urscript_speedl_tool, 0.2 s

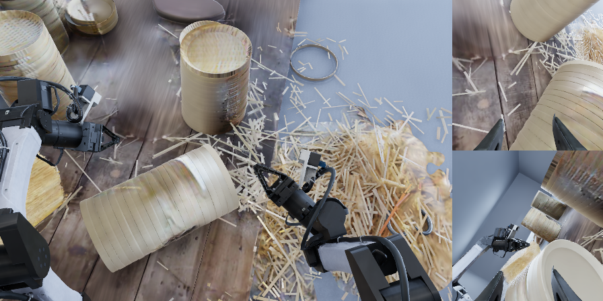R 77 744 394, -73 -22 65, 15 87 47, 49. L -286 748 478, 55 75 38, 83 -44 -35, 50. Camera 954, 0 86 51, 100 0 0

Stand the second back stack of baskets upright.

speedl(in_tool([0.020, 0.066, 0.015, 0.01, -0.33, 0.58]), a=5) # right
rq_move(116) # right
speedl(in_tool([-0.001, -0.002, 0.001, 0.00, 0.00, 0.00]), a=5) # left
rq_move(116) # left
